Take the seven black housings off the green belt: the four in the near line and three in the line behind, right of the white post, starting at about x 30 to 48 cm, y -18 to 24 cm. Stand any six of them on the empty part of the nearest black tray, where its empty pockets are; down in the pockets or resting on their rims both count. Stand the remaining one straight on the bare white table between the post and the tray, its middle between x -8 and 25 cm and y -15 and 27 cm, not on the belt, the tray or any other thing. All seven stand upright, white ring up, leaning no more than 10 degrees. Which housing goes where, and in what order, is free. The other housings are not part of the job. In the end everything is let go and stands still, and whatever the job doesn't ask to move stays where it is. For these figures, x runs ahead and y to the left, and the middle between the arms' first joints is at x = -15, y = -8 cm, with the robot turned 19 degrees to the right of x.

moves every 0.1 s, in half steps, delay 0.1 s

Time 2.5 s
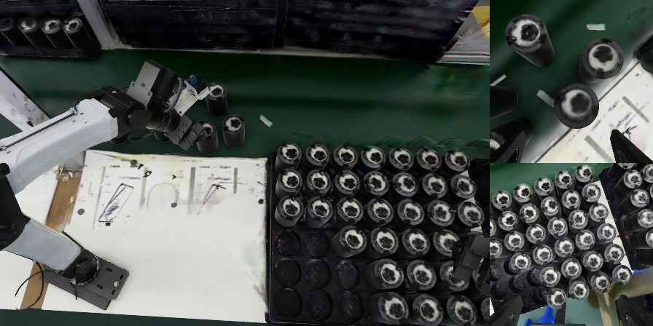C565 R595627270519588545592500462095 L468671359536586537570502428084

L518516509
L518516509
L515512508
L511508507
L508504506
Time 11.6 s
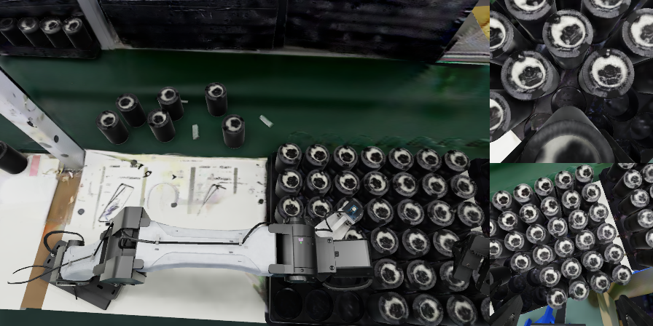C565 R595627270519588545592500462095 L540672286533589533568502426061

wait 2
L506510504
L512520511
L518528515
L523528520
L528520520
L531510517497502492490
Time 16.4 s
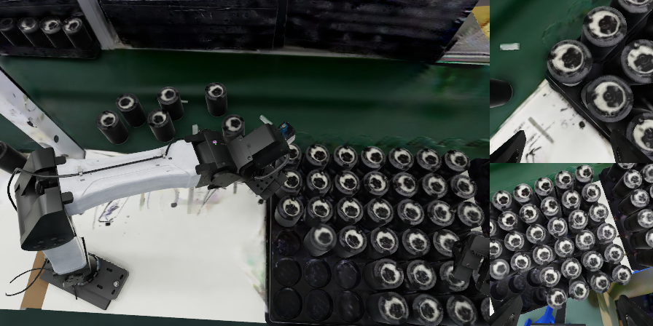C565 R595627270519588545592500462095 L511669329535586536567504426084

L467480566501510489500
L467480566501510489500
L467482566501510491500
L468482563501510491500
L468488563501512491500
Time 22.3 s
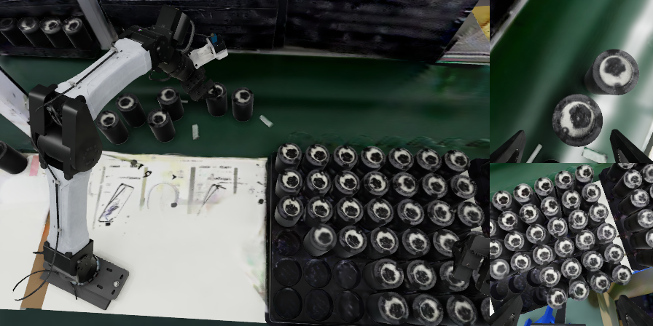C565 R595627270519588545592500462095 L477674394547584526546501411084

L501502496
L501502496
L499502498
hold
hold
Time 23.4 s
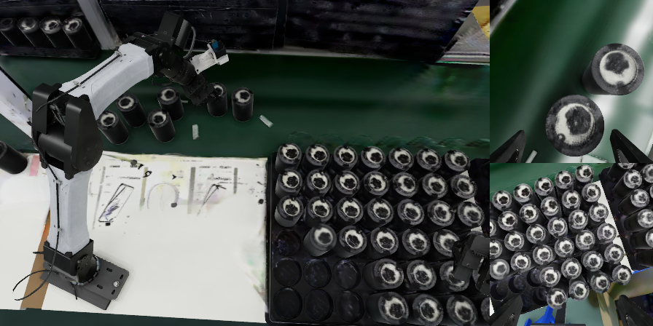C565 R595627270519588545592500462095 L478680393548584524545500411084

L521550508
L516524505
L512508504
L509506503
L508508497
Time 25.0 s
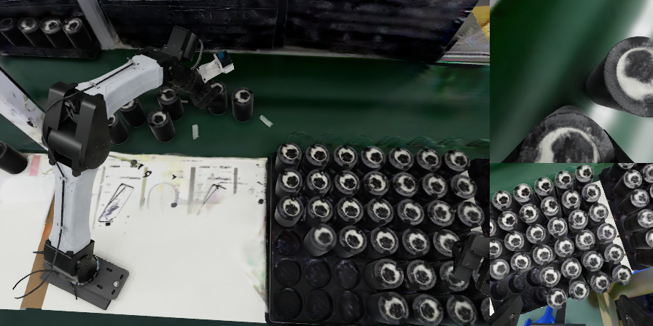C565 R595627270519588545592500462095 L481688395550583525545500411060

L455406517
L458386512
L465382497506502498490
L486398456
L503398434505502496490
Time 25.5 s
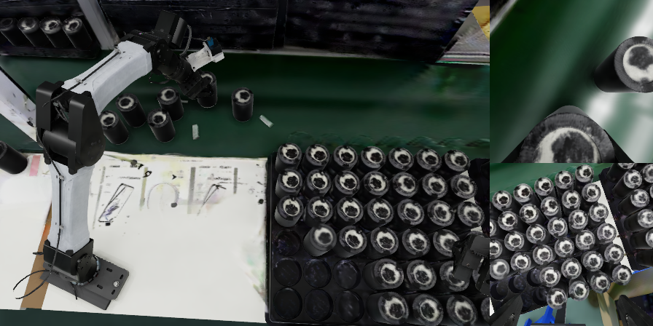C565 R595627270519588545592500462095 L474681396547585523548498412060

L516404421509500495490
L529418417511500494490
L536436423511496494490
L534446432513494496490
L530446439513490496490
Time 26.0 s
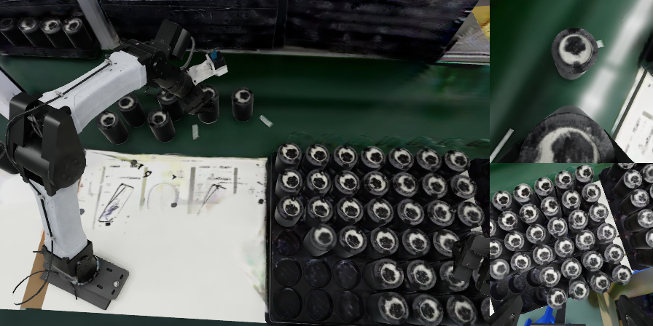C565 R595627270519588545592500462095 L477675378546587519546495411060

L530442444515490493490
L532438445516490492490
L532438443516488492490
L533442441516488492490
L531444441514488491490
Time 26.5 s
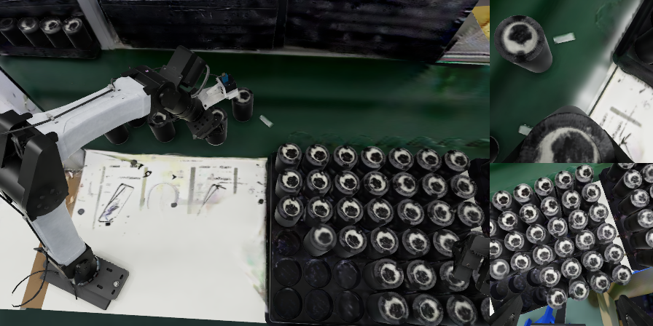C565 R595627270519588545592500462095 L483674360543588521548497413060

L532446443514486491490
L530446446514486491490
L532448443514486491490
L532448443512486492490
L532450443512484492490
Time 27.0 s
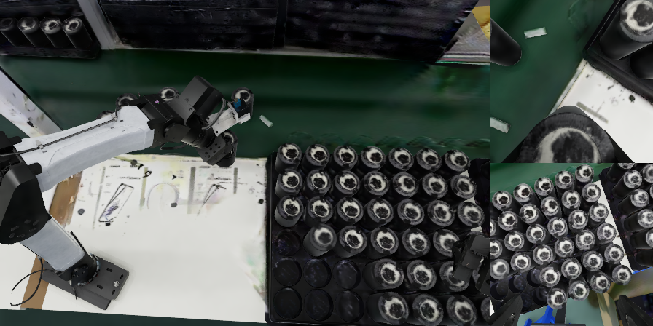C565 R595627270519588545592500462095 L490673342541588523551499414060

L532450443511484490490
L529452442511484490490
L527452442511484490490
L529452442511484490490
L529452442510482491490
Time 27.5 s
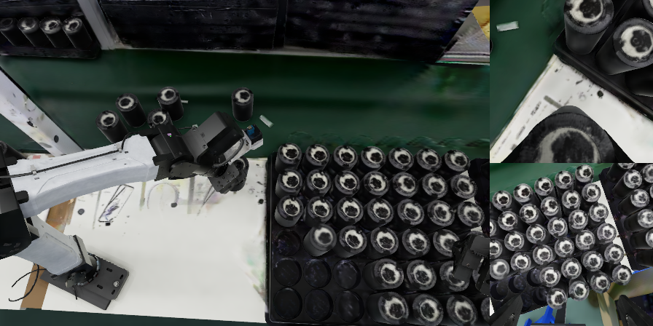C565 R595627270519588545592500462095 L496672327539588525553500415060

L529454442510482491490
L525456441508482491490
L525456441508482493490
L525456443506482494490
L530454444506482494490
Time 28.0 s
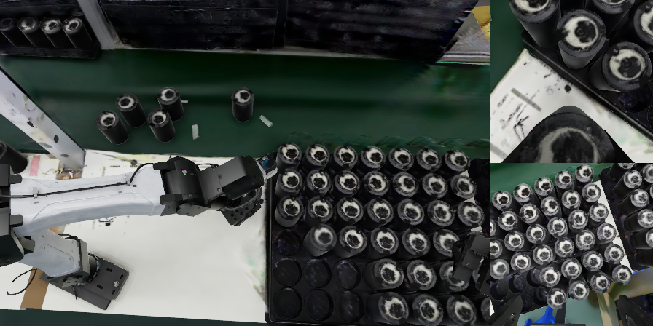C565 R595627270519588545592500462095 L502672310538588527556501417060

L537454446508482491490
L539462447506482494490
L537468446507482496490
L540470449508482497490
L542468448507482496490
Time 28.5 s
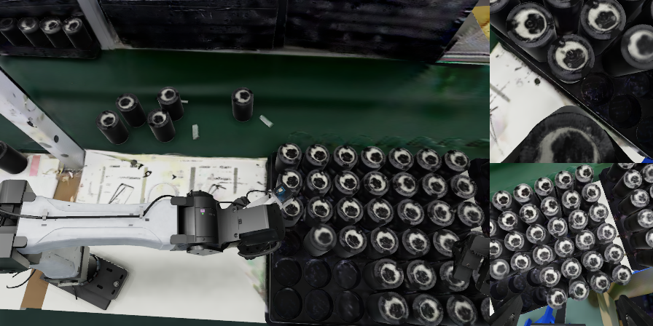C565 R595627270519588545592500462095 L510670293538588529560500420060

L544466449507484496490
L545466451507484496490
L548468455508484497490
L551470456508486497490
L553474462508486497490
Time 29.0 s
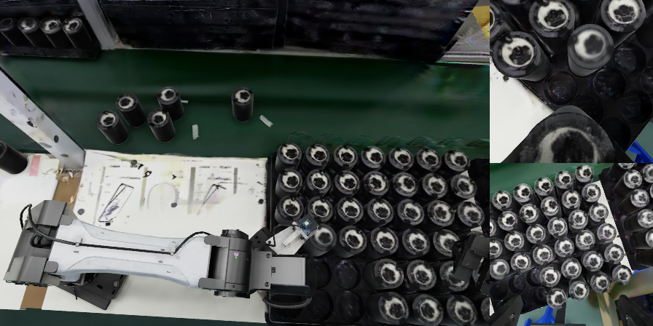C565 R595627270519588545592500462095 L522669277537588530563500422060

L553476468508486497490
L534474487508488499490
L533480498508490499490
L529482505508492499490
L536482507508494499490
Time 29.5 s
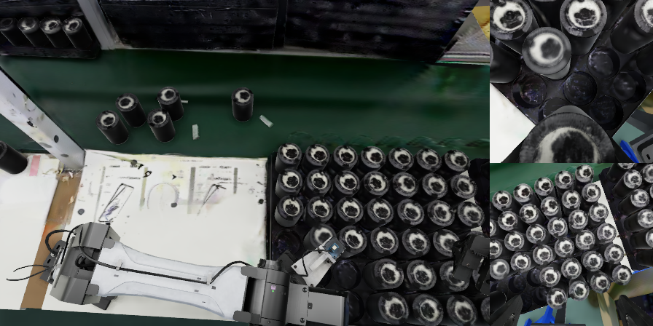C565 R595627270519588545592500462095 L531671269536588531565500424060

L528484508510494499490
L520484516510494499490
L514484523510494499490
L516482522509496497490
L516480522509496497490
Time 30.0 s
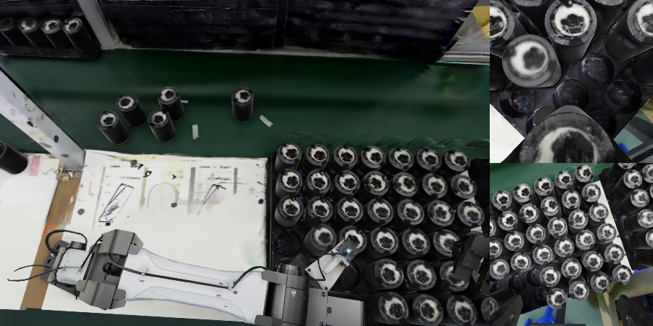C565 R595627270519588545592500462095 L536673268534589531566501425060

L516480524508496497490
L517480526509498497490
L516482528509498497490
L511480528508498497490
L511476526508498497490
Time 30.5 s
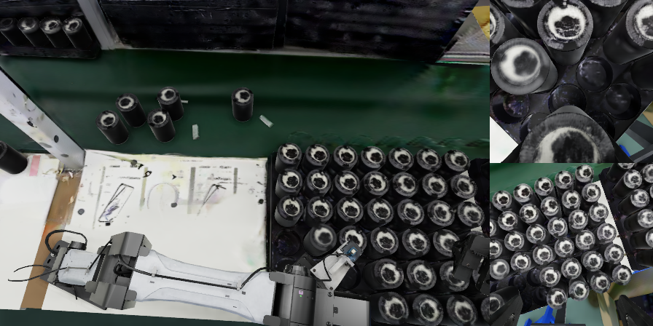C565 R595627270519588545592500462095 L539675269534589532567501426060

L509472522507498496490
L505472522508498497490
L502474520508498497490
L502474520508498497490
L502478518508498497490
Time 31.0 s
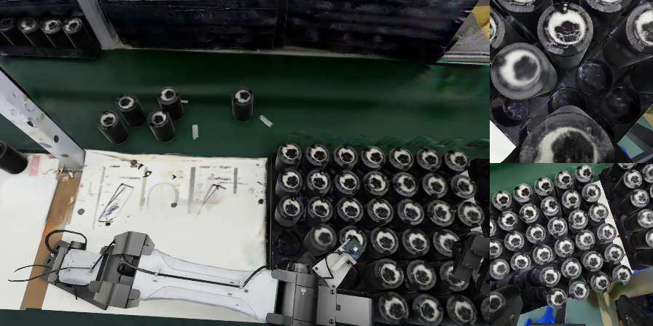C565 R595627270519588545592500462095 L540674270535588532567500426060

L501484516508500499490
L499490511
L499496504
hold
hold
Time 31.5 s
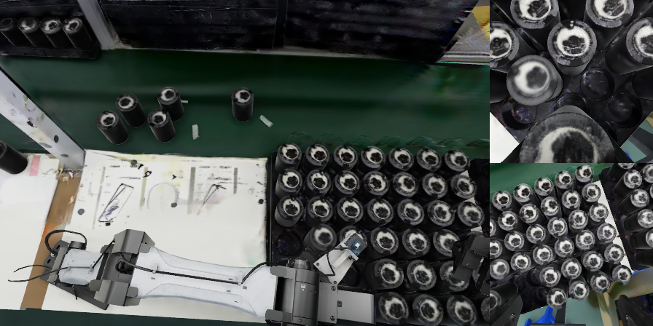C565 R595627270519588545592500462095 L540672272535587535567503426060

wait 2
L505520496
L511538496497500499490
L515546499
L516552505
L514540504
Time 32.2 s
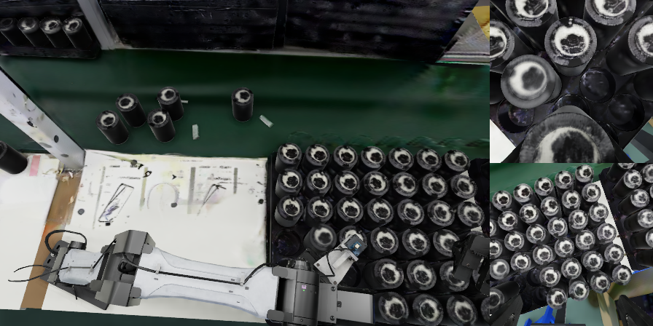C565 R595627270519588545592500462095 L541674272535587535567503426060

L512526504
L509518501
L508516497
L506518498
L506518498
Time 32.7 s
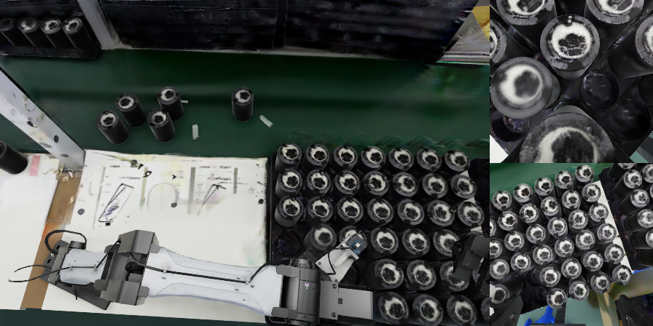C565 R595627270519588545592500462095 L542677273536586536567503426060

L506526498499500498490
L506534500501500497490
L504538499504500494490
L501534497506500492490
L496528495506500492490
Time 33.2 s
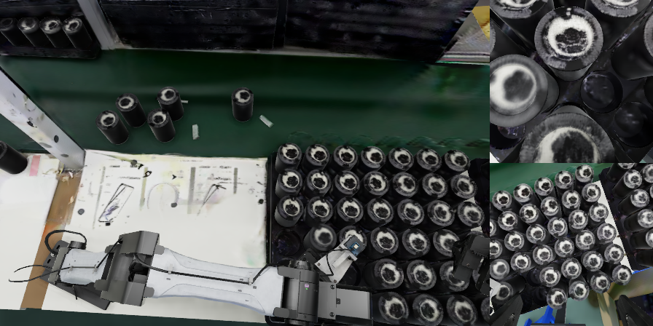C565 R595627270519588545592500462095 L542684274536586537568503427060

L498512494505500490490
L498504494501502491514
L498502494500502494513
L498502494499502496511
L500494494
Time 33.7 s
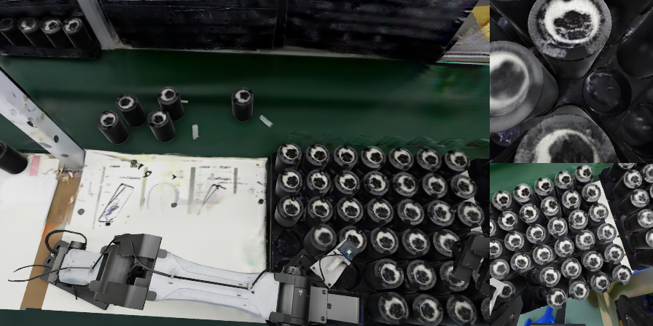C565 R595627270519588545592500462095 L542686273539583540568504426072

L500492494
L497492492
L492470488
L487442485
L484414482
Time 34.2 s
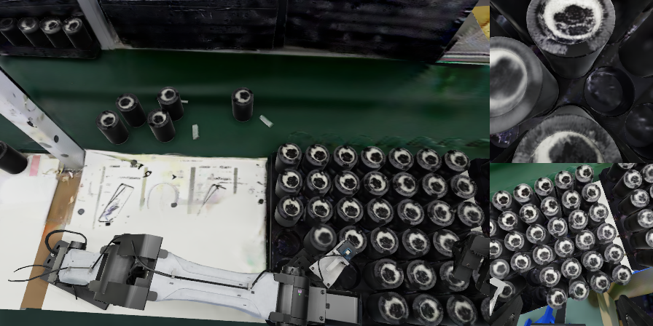C565 R595627270519588545592500462095 L542686273539583540568504426072

L479398480
L474392492497498499512
L464398506498498501512
L455426536499496503507
L450450559
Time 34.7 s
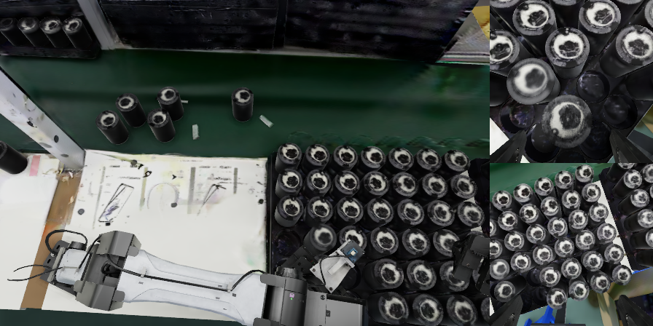C565 R595627270519588545592500462095 L539667271542582539566501425084

L453478581
L458498590
L469506584
L476504575496504499500
L482498571495506497500
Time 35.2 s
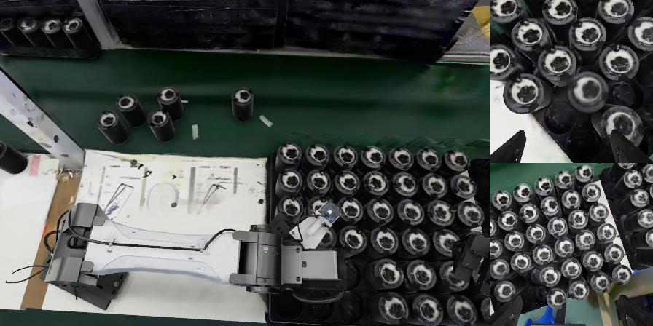C565 R595627270519588545592500462095 L529665288537583542570505428084

L483492571496506495500
L484492573496506493500
L482494571496508495500
L484494573496508495500
L484494573496508495500
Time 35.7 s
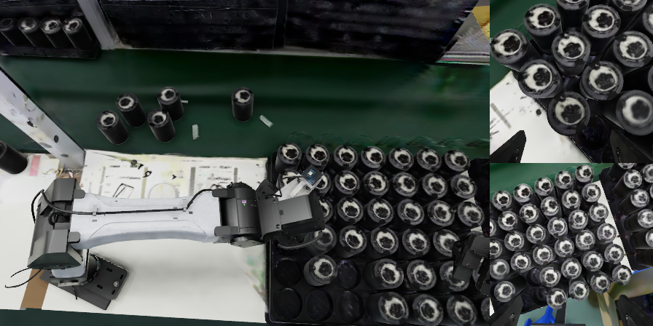C565 R595627270519588545592500462095 L522666307537583541570505429084

L483496571496508495500
L483496571496508495500
L483496571496508495500
L483496571496508493500
L483496571496508493500
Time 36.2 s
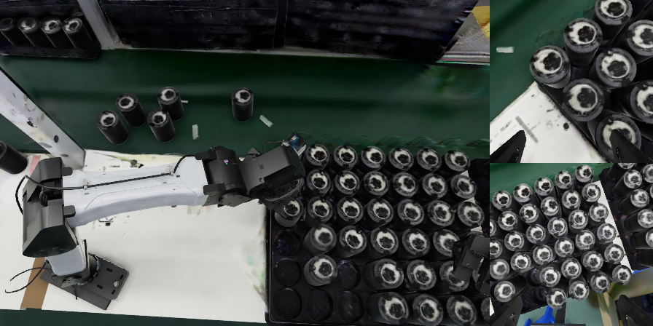C565 R595627270519588545592500462095 L517666323537583541570504429084

L483496571497508492500
L486494572497508492500
L486494572498508494500
L486494572498510494500
L488496573498510494500
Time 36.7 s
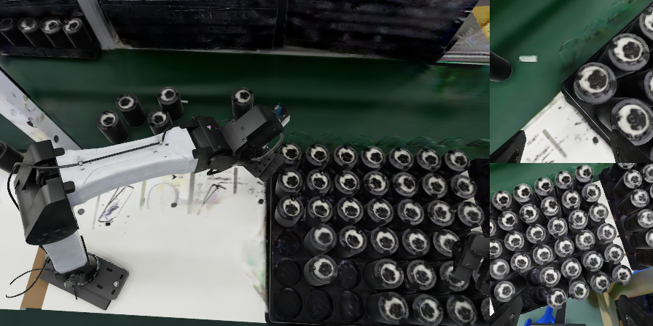C565 R595627270519588545592500462095 L510667340536584541571504430084

L492496577497510492500
L497496579497508492500
L499502580497508492500
L499510580496508495500
L495516580495510497500
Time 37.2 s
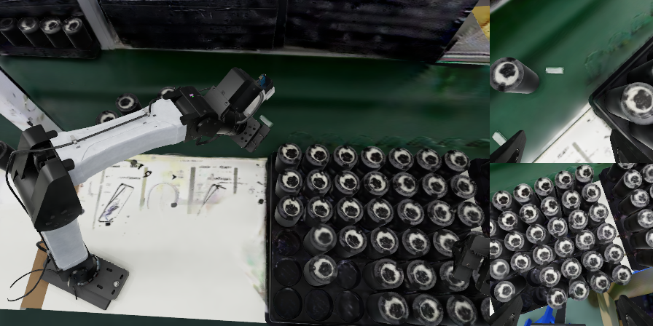C565 R595627270519588545592500462095 L504665356537583542572503430084

L493516580495510497500
L490522577495510497500
L488526571493510498500
L497526543493510498500
L500530538493508498500
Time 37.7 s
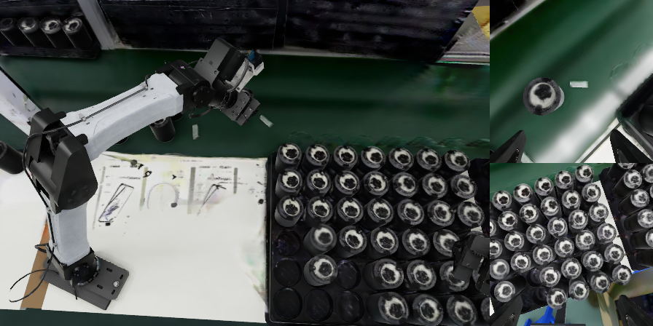C565 R595627270519588545592500462095 L498666375538582543572504430084

L502530533493508498500
L504530539492508496500
L502530533492506496500
L501530527492506496500
L504528520492506496500
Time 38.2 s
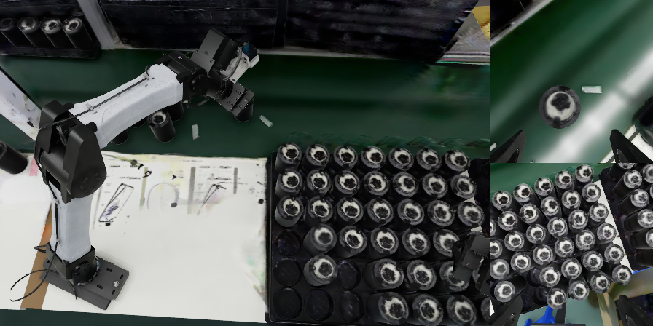C565 R595627270519588545592500462095 L496669381538582542571504429084

L510526518494506496500
L510524518494506496500
L510524518494506496500
L511522520494506496500
L508524518494504496500
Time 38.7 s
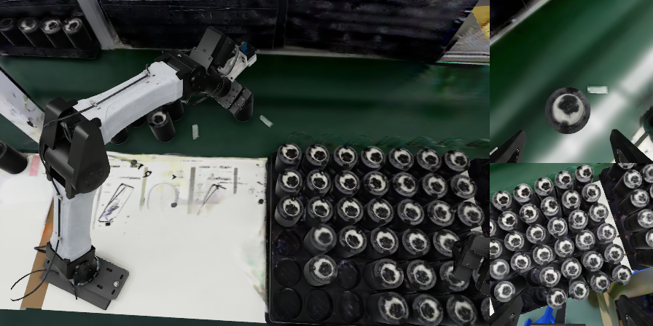C565 R595627270519588545592500462095 L495672384538583541570503429084

L509522514494504496500
L509522510494504496500
L513518506494504496500
L515516506494504496500
L515516506494504496500
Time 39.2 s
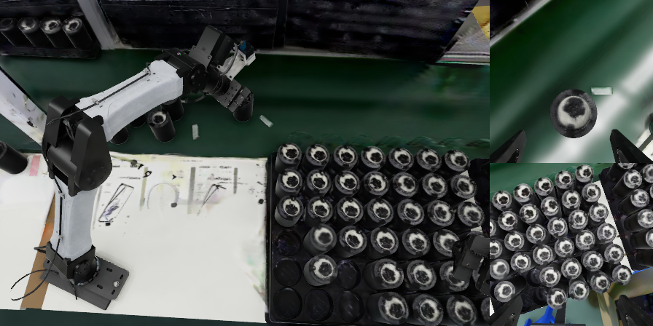C565 R595627270519588545592500462095 L495672386538583541570504429084

L512516504494504496500
L509518501494504496500
L504510499
hold
hold
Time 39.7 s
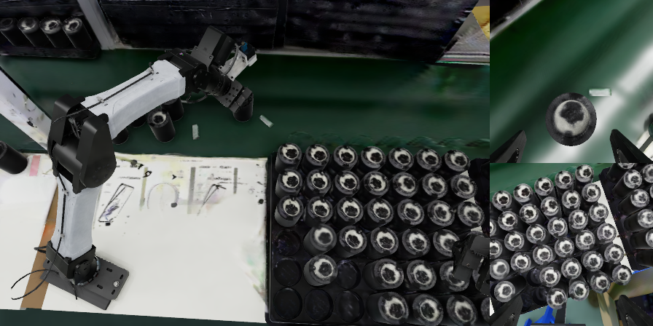C565 R595627270519588545592500462095 L496675386540583538569500428084

hold
hold
hold
L507518508
L512536517504500501500
L517564520
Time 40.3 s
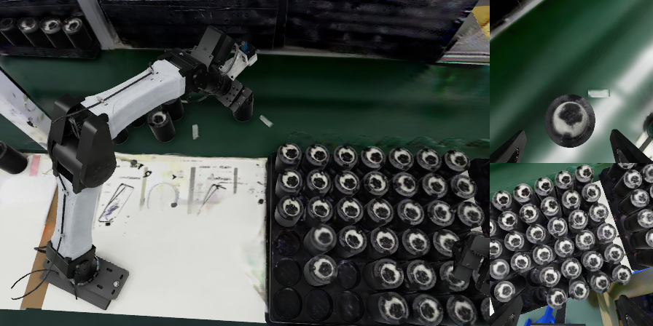C565 R595627270519588545592500462095 L497675387541583539569500427084

L520582521
L513574515
L506558506
L502532499
L502516499
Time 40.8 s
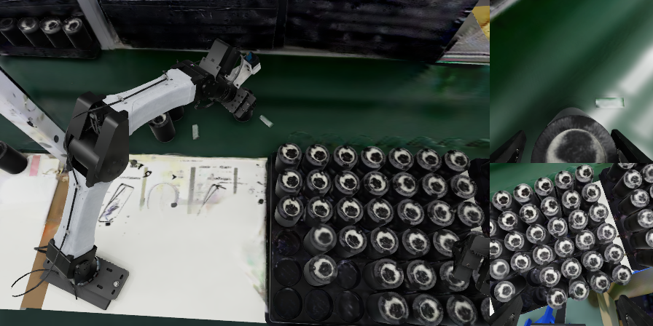C565 R595627270519588545592500462095 L499687390541582539568500427084

L501512497
L498514494
L497516492
L496518493
L496514495499500504460
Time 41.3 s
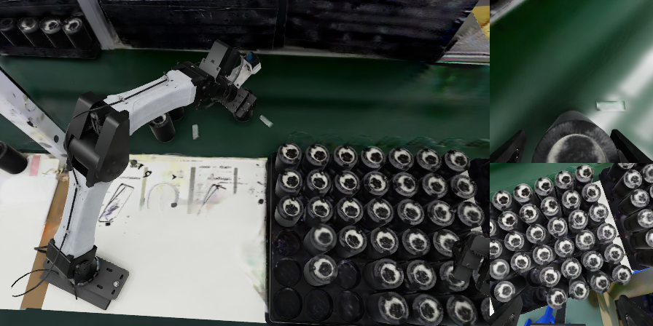C565 R595627270519588545592500462095 L499687391542582540569500427084

L497508497499500503460
L497506499499500503460
L497506499499500503460
L497506499499500503460
L497506499498500501460
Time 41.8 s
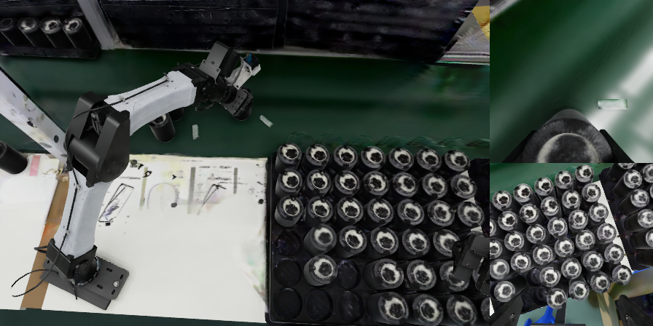C565 R595627270519588545592500462095 L499688391541582540569501427061

L499482485
L499458473
L499434460
L499412446
L499392435
L504376435503498495490
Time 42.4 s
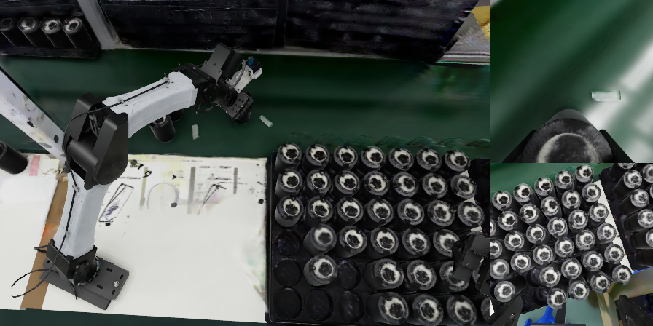C565 R595627270519588545592500462095 L499686386538585537568502426061

L505376433506496492490
L505388427506496492490
L502412417504494492490
L503428415504494492490
L503440415503494491490
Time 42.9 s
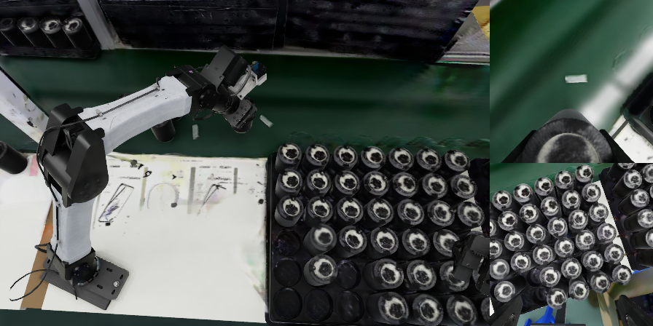C565 R595627270519588545592500462095 L500675371537585536566503425061

L505440418505494490490
L508438423506492487490
L512434429510492484490
L514434428510492484490
L515434430510492484490
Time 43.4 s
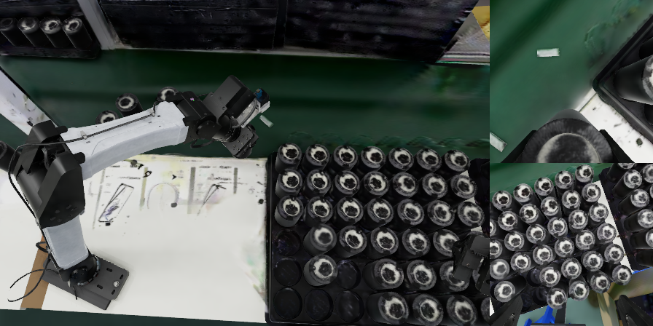C565 R595627270519588545592500462095 L500675351535588533565503424061

L517436429509490482490
L514440428509490482490
L512442427508490485490
L512442429508490485490
L510444429506490485490
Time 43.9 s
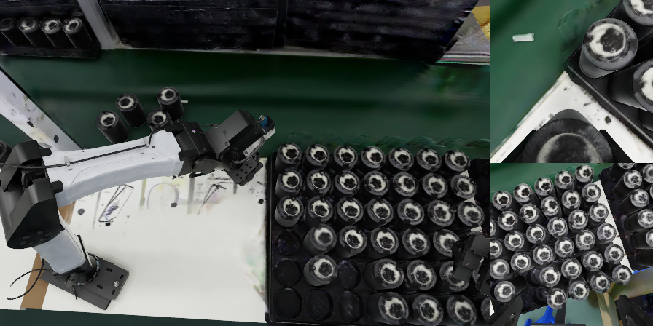C565 R595627270519588545592500462095 L503673334535587534564504423061

L505448427504488486490
L503452427502488487490
L503454425503488489490
L503458425503488489490
L503458425503488491490
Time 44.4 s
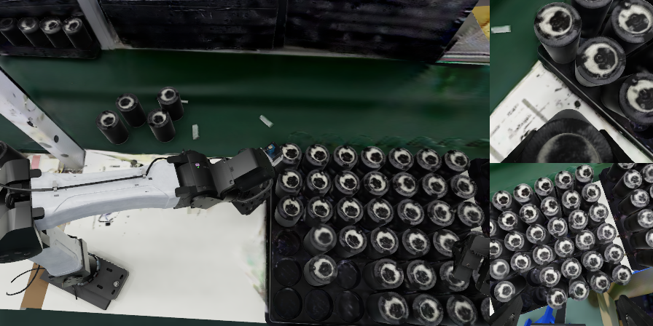C565 R595627270519588545592500462095 L506672315536586535564504423061

L503460425501488491490
L503458427501488491490
L508456430501486489490
L515454432501486489490
L522452434503486489490
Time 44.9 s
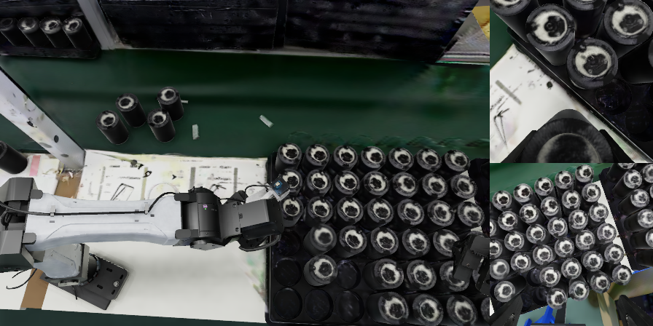C565 R595627270519588545592500462095 L508672299535587534563505423061

L529458434501486489490
L529468434502486493490
L527474434500488494490
L527472436500488494490
L530470437500488494490
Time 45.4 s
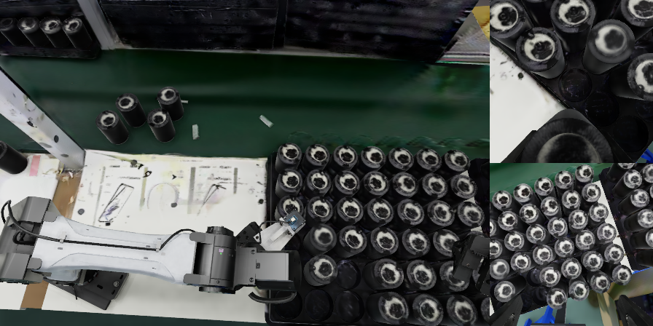C565 R595627270519588545592500462095 L514670282536587534563504423061

L535468440502488493490
L537470439503488495490
L535474440503488495490
L536474442501488497490
L534476444501488497490
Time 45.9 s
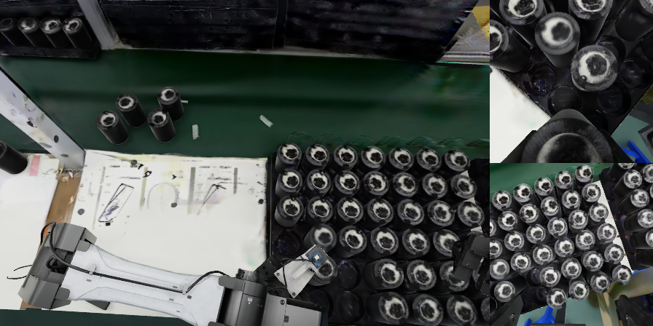C565 R595627270519588545592500462095 L524670265537587534564503423061

L536476448503488497490
L518476471503488497490
L517482482504490499490
L518484490504490499490
L528484491503490497490
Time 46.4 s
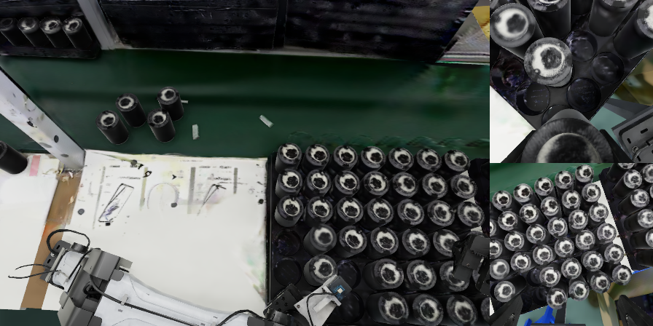C565 R595627270519588545592500462095 L531671255536587534564503423061

L520486496503492497490
L512486504504492499490
L508484510506494498490
L511482513505494496490
L509484516505494496490
